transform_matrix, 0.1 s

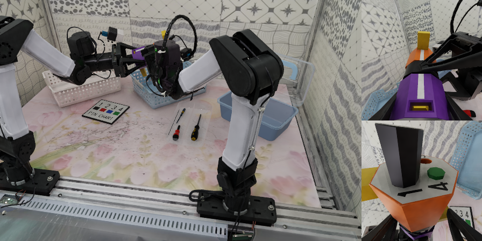R 361 -6 255, 88 47 -8, 5 -26 -96, 77. L 369 39 253, 31 -95 6, -92 -32 -21, 64. Camera -486 -237 638, 80 13 -59, 16 -99 0
right matrix: 0.477 0.054 0.877 0.361 -0.841 -0.262 0.473 -0.006 0.256 -0.963 -0.079 0.255; gripper: 0.077
left matrix: -0.220 -0.923 0.315 0.369 -0.013 -0.320 -0.947 0.039 0.975 -0.212 0.059 0.253; gripper: 0.064

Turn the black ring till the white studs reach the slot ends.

right matrix: 0.476 0.059 0.878 0.366 -0.848 -0.236 0.475 -0.006 0.235 -0.970 -0.062 0.264; gripper: 0.076
left gripper: 0.050
